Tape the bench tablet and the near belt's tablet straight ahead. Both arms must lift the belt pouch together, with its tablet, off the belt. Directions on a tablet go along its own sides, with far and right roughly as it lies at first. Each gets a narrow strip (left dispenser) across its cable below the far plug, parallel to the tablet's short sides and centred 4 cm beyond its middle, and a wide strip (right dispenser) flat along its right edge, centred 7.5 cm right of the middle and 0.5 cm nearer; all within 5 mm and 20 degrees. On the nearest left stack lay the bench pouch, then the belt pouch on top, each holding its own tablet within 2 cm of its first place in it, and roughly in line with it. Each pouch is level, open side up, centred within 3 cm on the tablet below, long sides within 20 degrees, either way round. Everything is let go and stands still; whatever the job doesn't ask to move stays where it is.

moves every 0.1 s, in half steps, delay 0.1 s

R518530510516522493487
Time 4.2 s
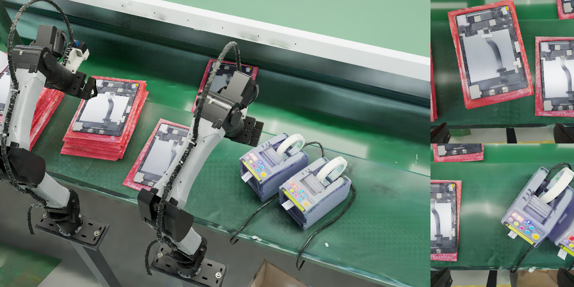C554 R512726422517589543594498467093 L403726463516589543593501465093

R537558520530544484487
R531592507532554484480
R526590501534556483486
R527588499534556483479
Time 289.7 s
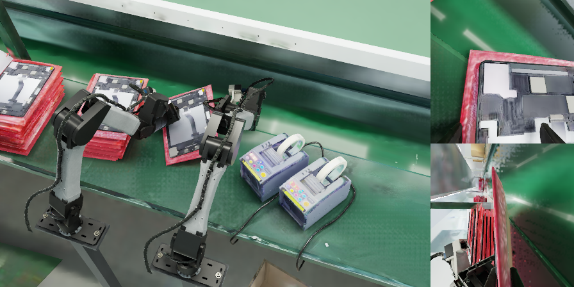C554 R487787501416519551521598499012 L456795498524561576587452512069

R517484524521504478488 L515522477488512498500
R527486526519508475489 L509524475488510500500
R537482530519510475490 L505528477487508501500
R534484525516510481491 L507514485492508500500
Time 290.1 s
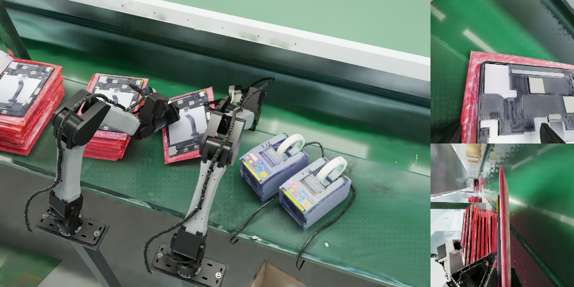C554 R488788501417522551525597498010 L456795497524561576587452512069

R532488521516508483491 L510502492496506497500
R530488521518508483491 L508502491496506499500
R528488522518508483491 L506504491496504499500
R528488522518506483491 L506504491496504499500
R528488522518508483491 L506504491496506499500
R528488522518508483491 L506504491496506499500
R528488522518506483491 L506504491496506499500
R528488522518508483491 L506504491496504499500
R528488522518508483491 L506504491496504499500
R526488524518506483491 L506504493496504499500
R526488522518506483491 L506504493496504499500
R528488522518508483491 L506504493496504499500
R528488522520508484491 L506504493496504499500
R528488522518508483491 L506504491496504499500
R528488522518508483491 L506504493496504499500
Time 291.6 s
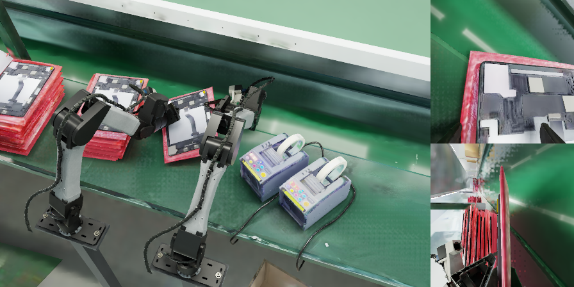C554 R488788501417523551525597497010 L457795497524561575587451511069

R528488522518506483491 L506504493496504499500
R526488522518506483491 L506504493496504499500
R528488522518506483491 L506504493496504499500
R528486524520506484491 L506504493
R528486524520508484491 L505480495
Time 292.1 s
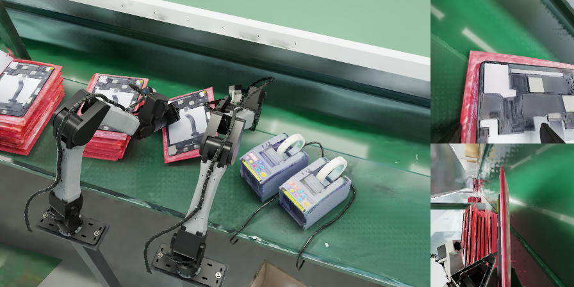C554 R488788501417523551525597497010 L457795497525561575587451511069

R528486524520506484491 L504458499
R528488524518508483491 L501430504
R528488524518508481491 L501400516
R526484522520508484491 L490376520505494503500
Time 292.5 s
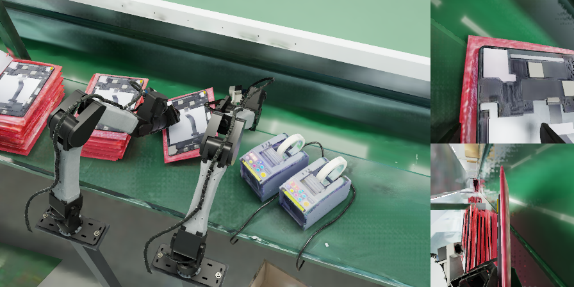C554 R488788501417523551525597496010 L457795493528568567588453511069

R528482522519508486491 L483358523507490506500
R526478520519508490491 L489330534517490495500
R525472519516508491491 L489324543524486491500
R521464517517508495491 L484338546530486474500
